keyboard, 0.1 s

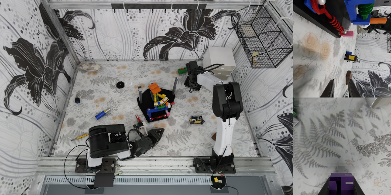R 298 867 610, 21 90 38, 88 0 -48, 30. L 76 854 294, 70 32 64, 24 -95 21, 20. Camera 903, -1 86 52, 100 1 0

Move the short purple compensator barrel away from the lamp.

R> x30
